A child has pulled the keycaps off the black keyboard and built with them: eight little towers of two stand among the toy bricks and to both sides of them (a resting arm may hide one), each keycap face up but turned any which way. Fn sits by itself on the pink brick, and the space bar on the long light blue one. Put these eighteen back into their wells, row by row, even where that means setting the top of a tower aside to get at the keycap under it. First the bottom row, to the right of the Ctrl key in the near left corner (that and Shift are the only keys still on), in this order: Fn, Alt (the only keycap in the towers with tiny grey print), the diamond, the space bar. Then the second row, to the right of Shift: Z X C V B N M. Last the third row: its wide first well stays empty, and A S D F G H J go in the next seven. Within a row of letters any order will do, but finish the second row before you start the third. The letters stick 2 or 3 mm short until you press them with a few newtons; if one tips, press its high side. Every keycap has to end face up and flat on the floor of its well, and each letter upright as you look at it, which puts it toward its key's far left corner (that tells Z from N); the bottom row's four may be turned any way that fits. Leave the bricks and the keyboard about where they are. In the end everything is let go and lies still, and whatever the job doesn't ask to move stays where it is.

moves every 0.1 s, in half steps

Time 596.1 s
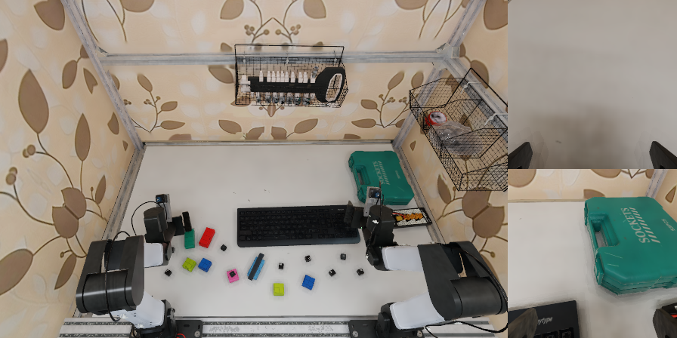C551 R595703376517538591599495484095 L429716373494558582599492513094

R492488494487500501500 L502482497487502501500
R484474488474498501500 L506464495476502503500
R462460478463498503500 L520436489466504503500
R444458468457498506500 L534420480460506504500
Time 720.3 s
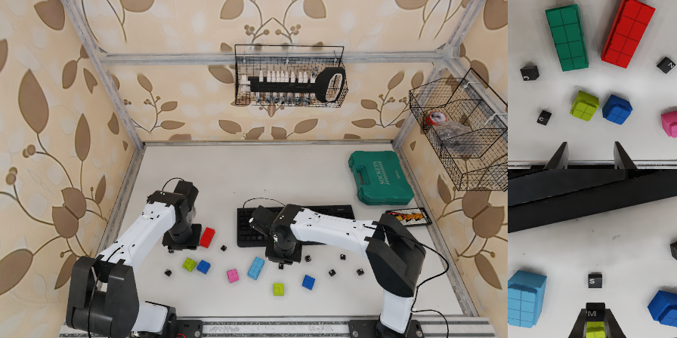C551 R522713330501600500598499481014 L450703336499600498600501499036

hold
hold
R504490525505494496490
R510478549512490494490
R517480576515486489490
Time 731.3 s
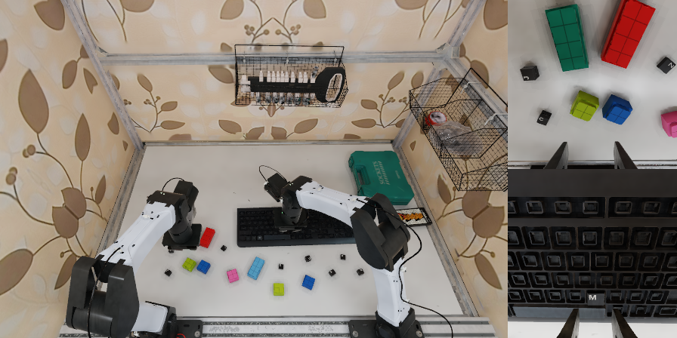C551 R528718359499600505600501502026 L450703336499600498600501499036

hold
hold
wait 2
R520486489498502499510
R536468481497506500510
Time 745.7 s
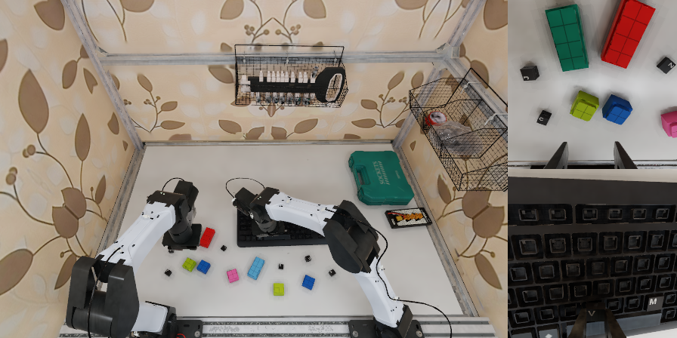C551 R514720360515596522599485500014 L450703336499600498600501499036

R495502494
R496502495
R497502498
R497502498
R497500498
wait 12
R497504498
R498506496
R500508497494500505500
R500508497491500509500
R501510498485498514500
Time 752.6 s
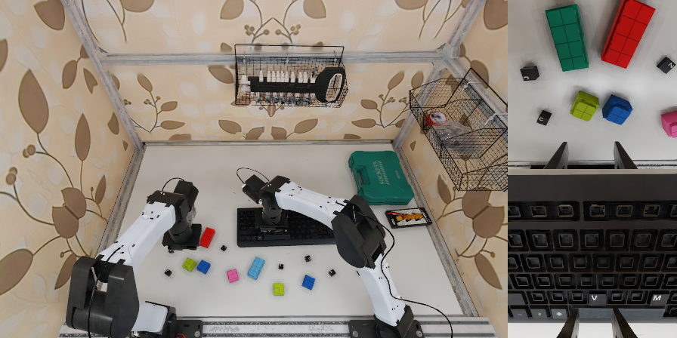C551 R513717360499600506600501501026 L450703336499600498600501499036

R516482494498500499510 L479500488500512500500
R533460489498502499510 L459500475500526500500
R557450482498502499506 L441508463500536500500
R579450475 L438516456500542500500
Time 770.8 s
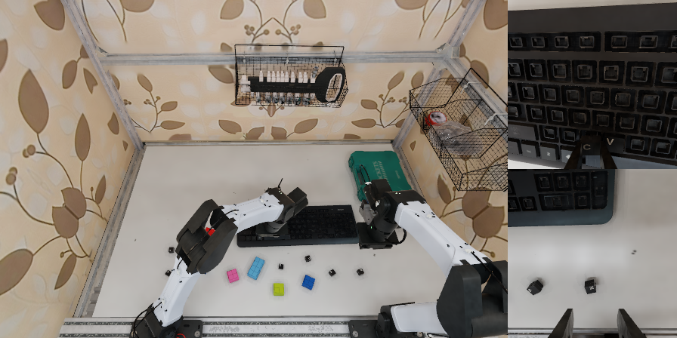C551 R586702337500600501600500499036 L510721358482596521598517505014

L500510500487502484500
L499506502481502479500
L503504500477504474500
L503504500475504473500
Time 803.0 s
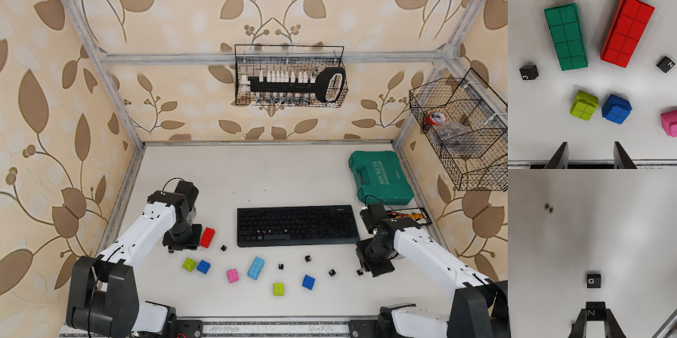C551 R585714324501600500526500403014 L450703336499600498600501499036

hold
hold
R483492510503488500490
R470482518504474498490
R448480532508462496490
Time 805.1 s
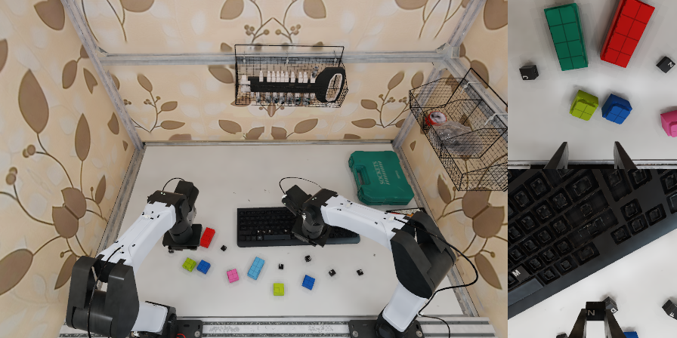C551 R543711348509599513588499452014 L450703336499600498600501499036

R452508537507466490490
R448512539505462489490
R452512537504462488490
R452512537505464489490
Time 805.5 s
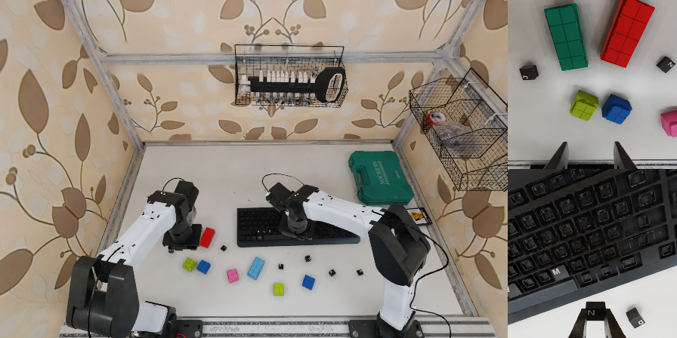C551 R535712352510598516594496467014 L450703336499600498600501499036

R458516531504466488490
R468516524504468488490
R471516526503472490490
R478516521503476490490
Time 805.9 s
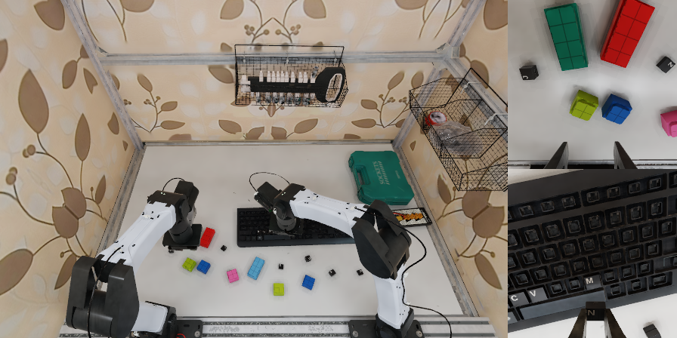C551 R527714357511598519598492483014 L450703336499600498600501499036

R483514517501480491490
R488514514503480492490
R490516510503480492490
R491518509503482492490
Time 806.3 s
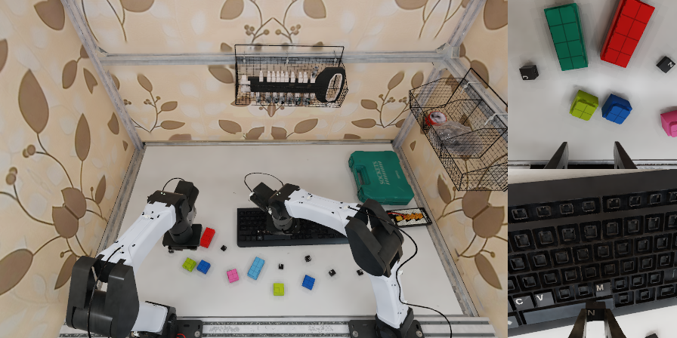C551 R525716358513597520599488491014 L450703336499600498600501499036

R490522510503482492490
R489520512502482494490
R491514513503486495490
R492508514506492499490
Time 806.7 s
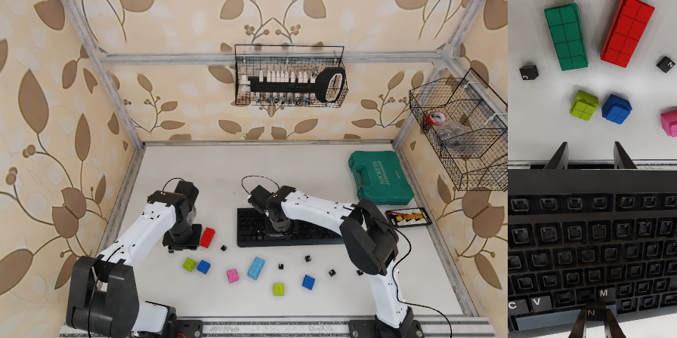C551 R525718358515597520599485498014 L450703336499600498600501499036

R494504513504494501490
R493504510
R493504510
R493504510
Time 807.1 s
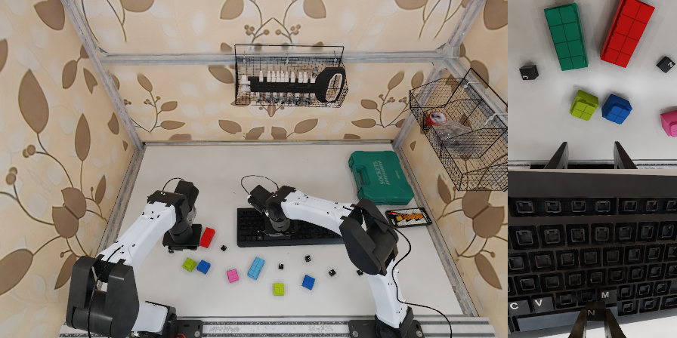C551 R525718359515597521599485499014 L450703336499600498600501499036

R496504509
R497504508
R498504503
hold
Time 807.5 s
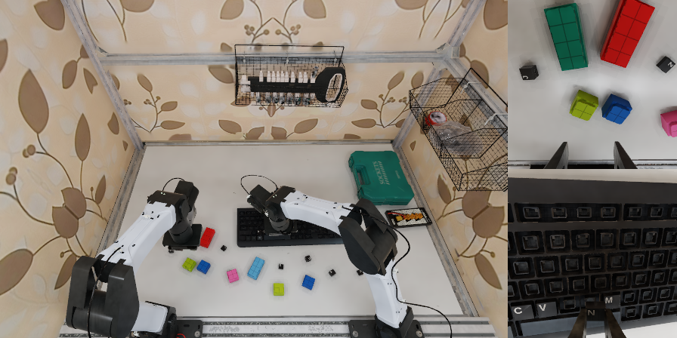C551 R524719360514597522599485500014 L450703336499600498600501499036

hold
hold
hold
R500506500500500500505
R499512502
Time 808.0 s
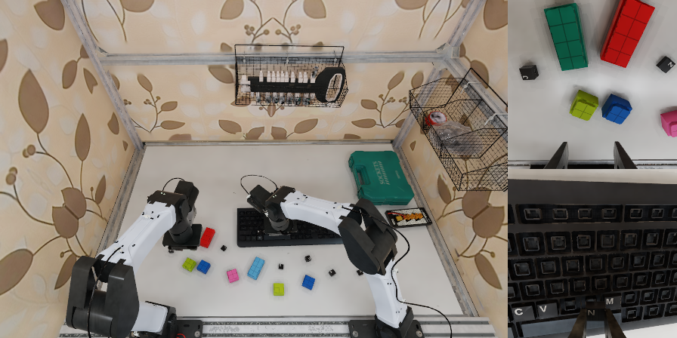C551 R524719360514596522599486500014 L450703336499600498600501499036

R500512500
R501510498
R502506497
R502504497
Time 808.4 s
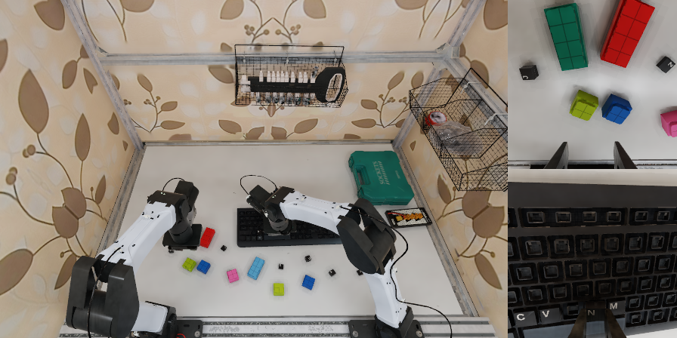C551 R523720360513596523599486500014 L450703336499600498600501499036

R505504496
R505504496
R505504496
R505504496
R502502497
hold
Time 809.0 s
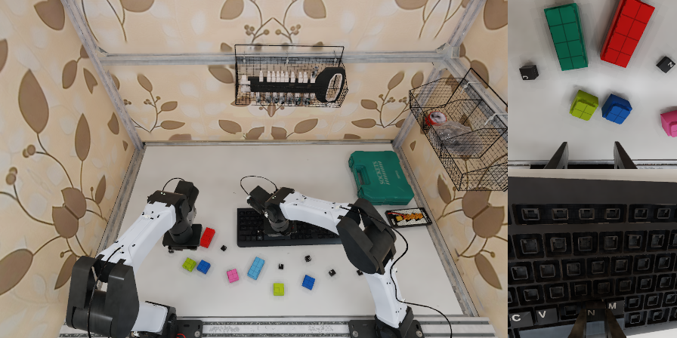C551 R524720360514596522599486500014 L450703336499600498600501499036

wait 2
R500502497
R496504495
R495504494
R493502493
R496502495
R498502496
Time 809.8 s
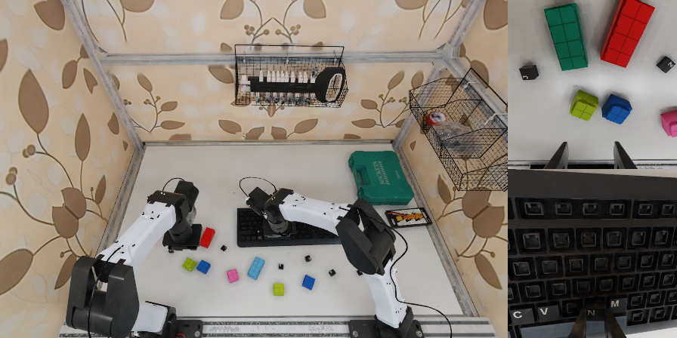C551 R523720359514596522599485501014 L450703336499600498600501499036

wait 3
R498504499
R498506499
R498508499497502505500
R498508499493502507500
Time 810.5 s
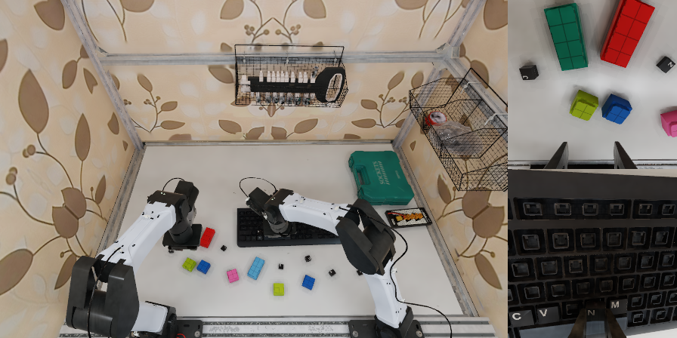C551 R523721359514596523599485500014 L450703336499600498600501499036

R498508499486500512500
R500508500480500518500
R497508498477498523500
R497506498475498524500
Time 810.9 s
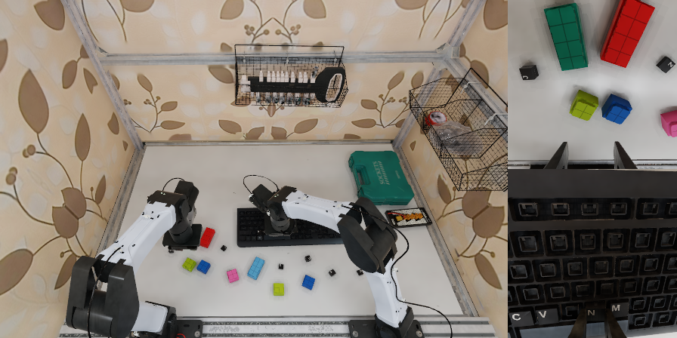C551 R523721359509598517600491501014 L450703336499600498600501499036

R497504498477498523500
R497504498478496521500
R497504498483496517500
R497502498487498511500
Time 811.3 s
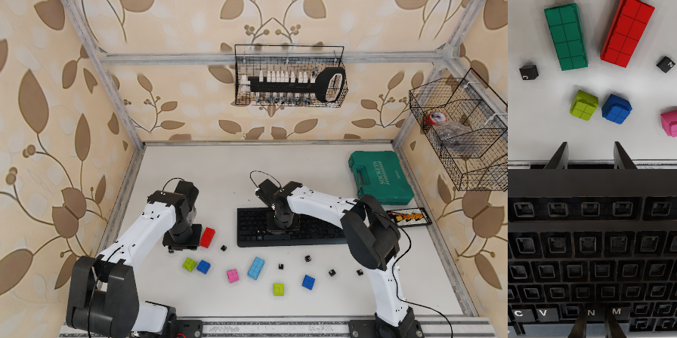C551 R523722359501600509600499501014 L450703336499600498600501499036

R497502498491498509500
R497502498494498505500
R498502499494498505500
R500504500495498504500
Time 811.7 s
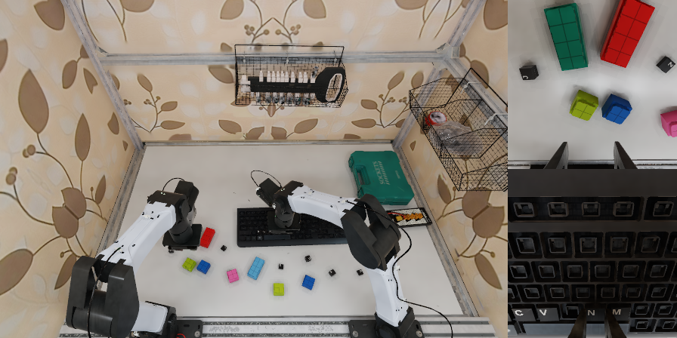C551 R523722359500600508600500502014 L450703336499600498600501499036

R502508501
R500506500
R500506500
R500506500
R500506500
R500506500
R502506501
R502506501
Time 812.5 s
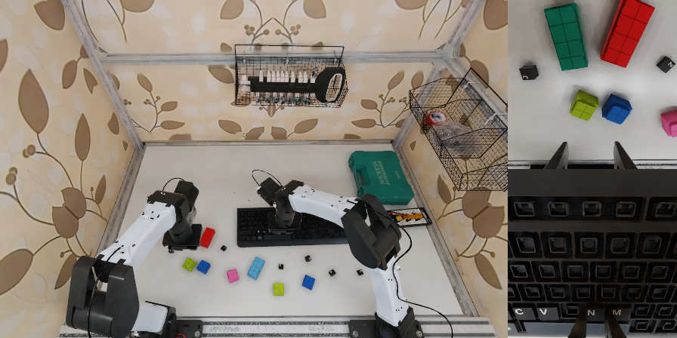C551 R523722359499600507600501502014 L450703336499600498600501499036

R502506501
R500506500
R500506500
R500502500500500500514
R500496500
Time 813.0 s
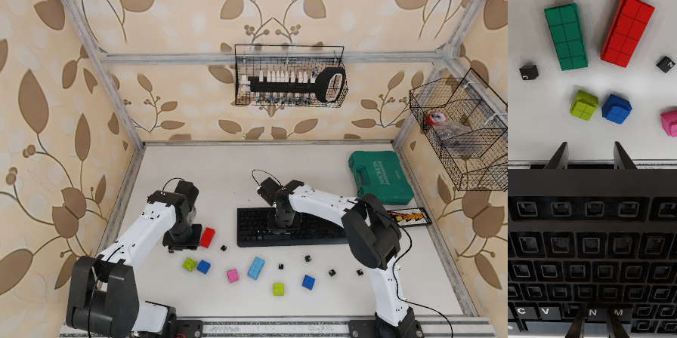C551 R523722359498600507600502502017 L450703336499600498600501499036

R501496498
R509496501501502496490
R507484500501502496490
R506468499501502496494
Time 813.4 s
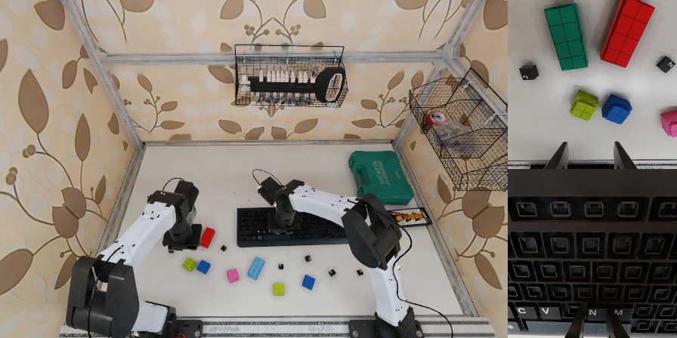C551 R523721359497600506600503502018 L450703336499600498600501499036

R504470501
R502472501
R502478501
R500480503
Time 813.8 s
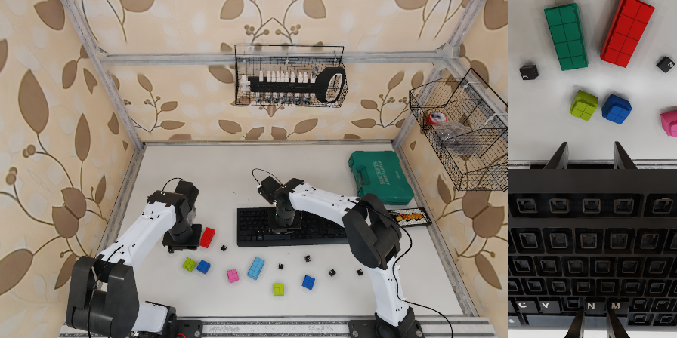C551 R524720359498600505600502502018 L450703336499600498600501499036

R499478504
R498478506
R498480506
R498482506
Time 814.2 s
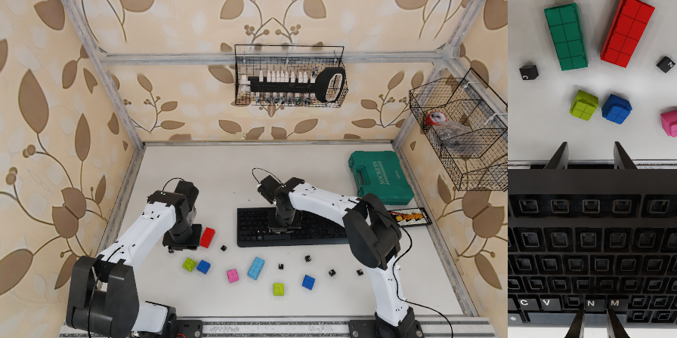C551 R524720359499600505600501502018 L450703336499600498600501499036

R499486504
R498486503
R498488503
R496488502
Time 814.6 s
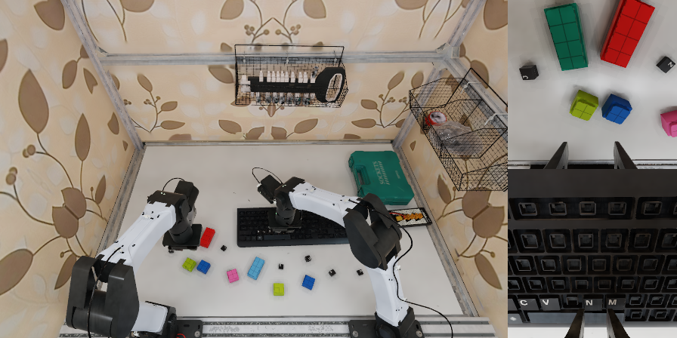C551 R524719359499600506600501501018 L450703336499600498600501499036

R496490502
R497496500
hold
hold
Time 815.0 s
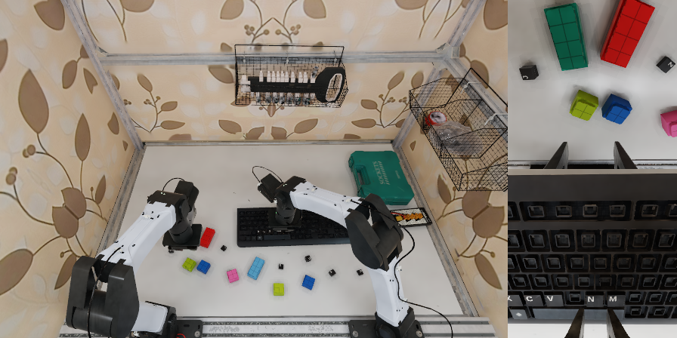C551 R524718360499600507600501501018 L450703336499600498600501499036

hold
R500508500500498500488
R502514501498500499488
R502516501500500497495
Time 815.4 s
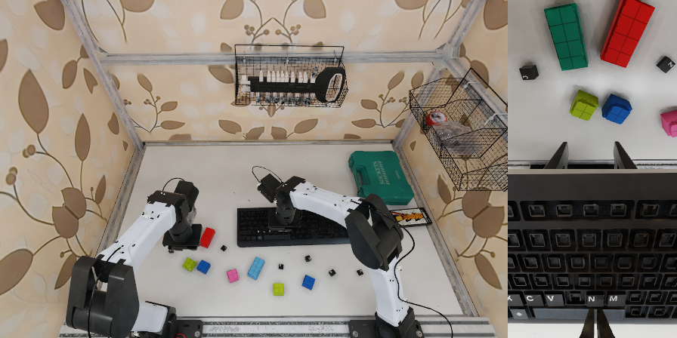C551 R524718360498600507600501501002 L450703336499600498600501499036

R502520501
R502526501
R502532501
R500532500
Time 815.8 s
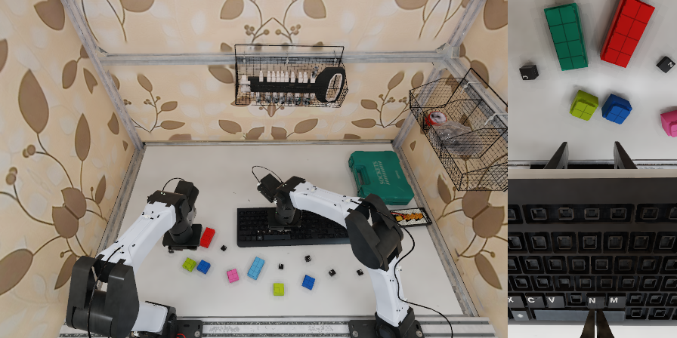C551 R523718360498600508600501501001 L450703336499600498600501499036

R502532497
R505532496
R506532495495500497500
R506532495495500497500
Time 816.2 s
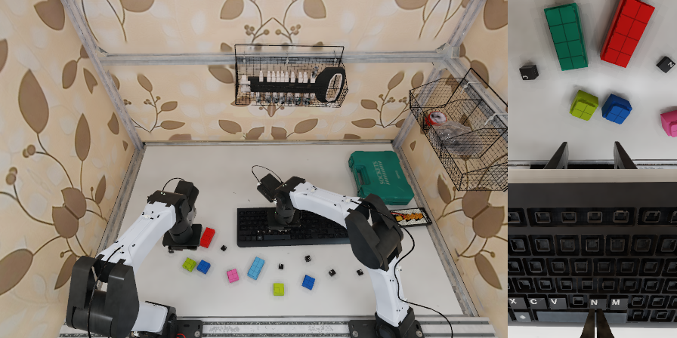C551 R523718361498600509600502501001 L450703336499600498600501499036

R507532493495500497500
R506530495495500497500
R505524496
R501516498
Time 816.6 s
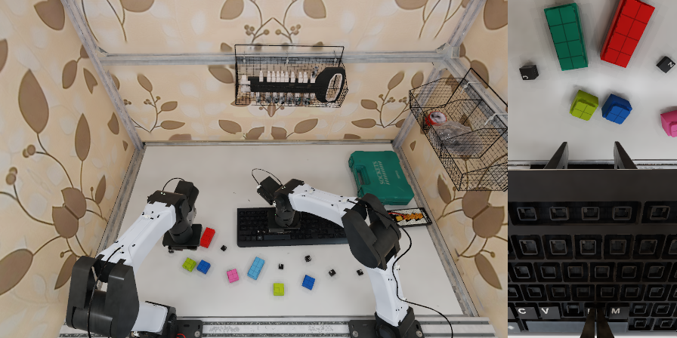C551 R524721360499600507600501501001 L450703336499600498600501499036

R501506498
hold
R501504498
R501504498
R501504498
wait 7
R501486498
R500468497
R500468497
R497468500
R496470502
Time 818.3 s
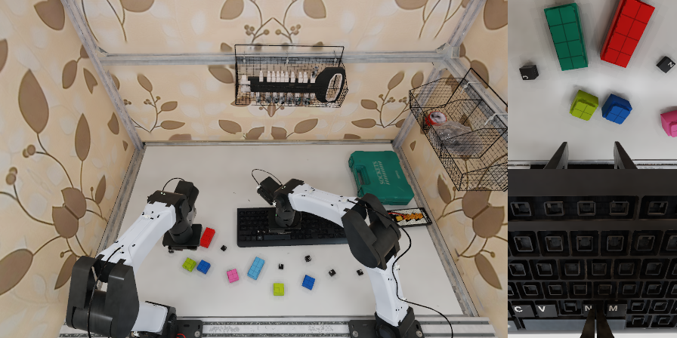C551 R524721359500600506600500501001 L450703336499600498600501499036

R494472505
R493472507
R493472507
R493474507
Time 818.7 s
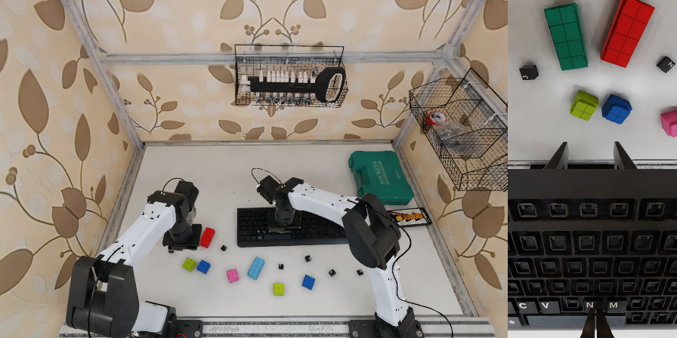C551 R524719360500600506600500501001 L450703336499600498600501499036

R495480504
R499486502
R500488500
R499490502
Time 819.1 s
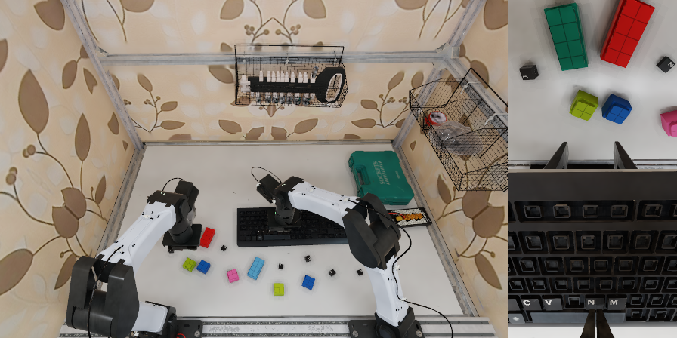C551 R524719360500600506600500501001 L450703336499600498600501499036

R499490502
R499490502
R499490502
R499492502
hold
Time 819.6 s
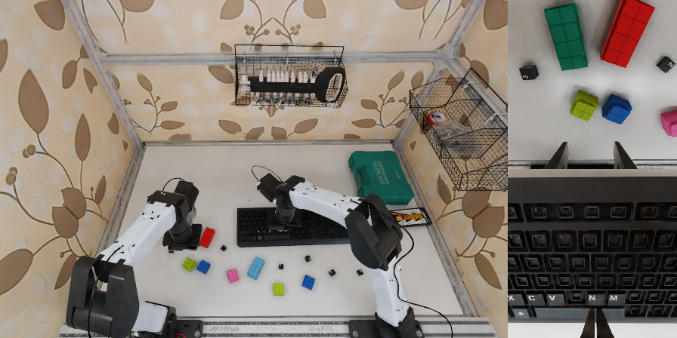C551 R523717360499600507600501501001 L450703336499600498600501499036

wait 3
R501504498
hold
hold
R501504498
R501504498
hold
R512484494498500499535 L505498503501512498500
R525462489498500499535 L509496504500526500500
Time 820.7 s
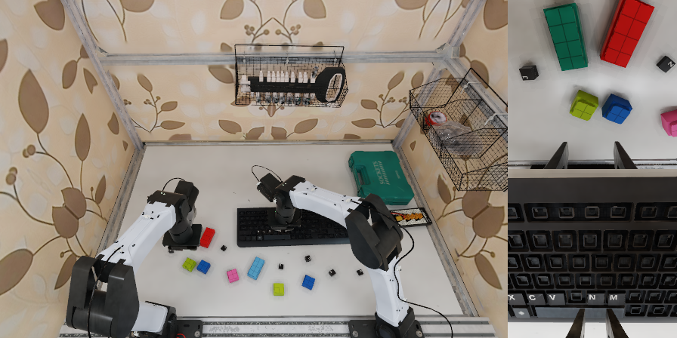C551 R524716360499600507600501501026 L450703336499600498600501497036

R548450480498502499519 L514496508500536500500
R567446474 L519496511500542500500
R577456474 L522496513501542498500
R581470472496500499500 L524496515501542498500
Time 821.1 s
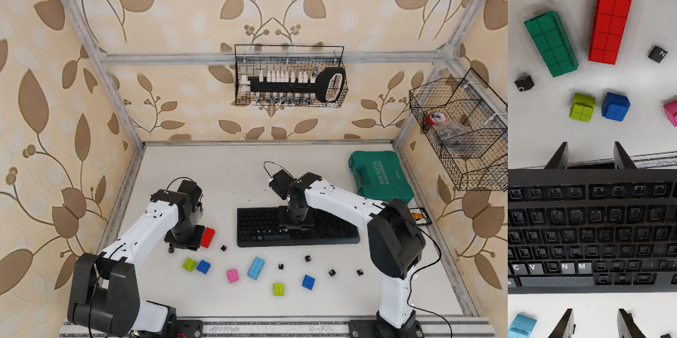C551 R533708356499600507600501499035 L452703336499600497598501480036

R581480469494498498500 L524496515503542500500
R578484470494496498500 L524496515503542500500
R578484470496496499500 L526498516503542500500
R580484471497494500500 L524498517503542500500
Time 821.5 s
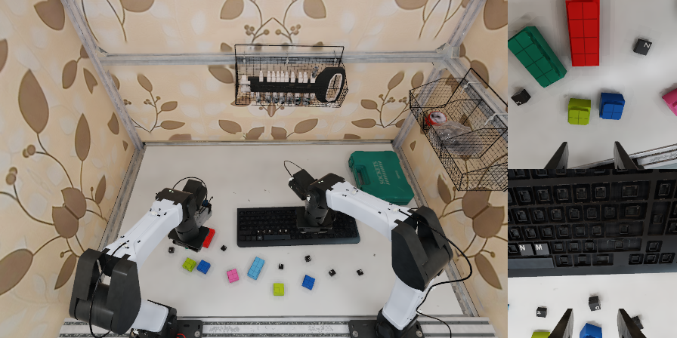C551 R546705351499600505600501498035 L454703337499600497593500462036

R575486470497494500500 L523500519503542500500
R578490470497494498500 L525500520503542500500
R578492470496494499500 L525500520504544498500
R576496468496494499500 L525500520504542498500
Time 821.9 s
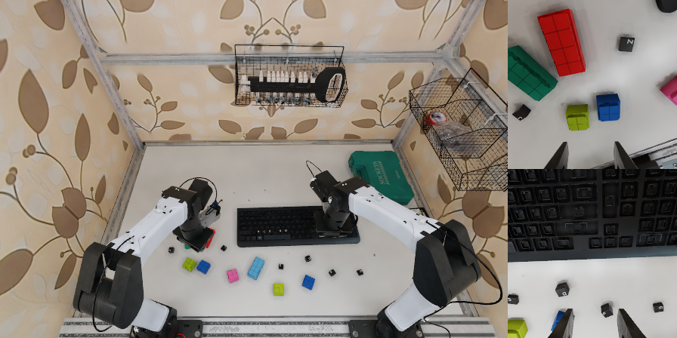C551 R559703347499600504600501497035 L457704337498600496584499446036

R579496468496494499500 L525502520504542498500
R578496467496494499500 L528502522504544498500
R575498467496492499500 L528502522506542499500
R578500467496492499500 L528502522507544497500
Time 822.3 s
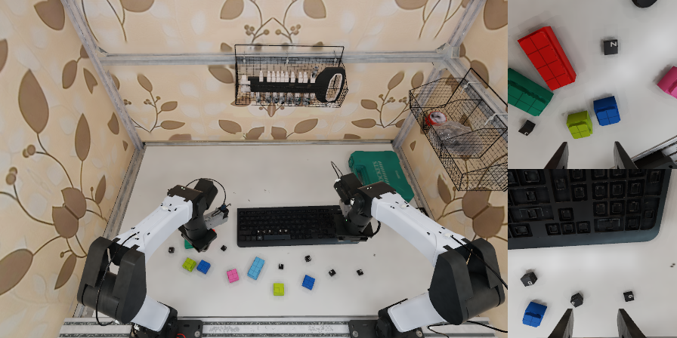C551 R570701343499600504600501495035 L459704338498600496574499433036

R579502465494492498500 L528502522507546497500
R565502470494492498500 L525502523504542498500
R553506474494490498500 L527506524504546498500
R546508476494490501500 L530508524504550498500
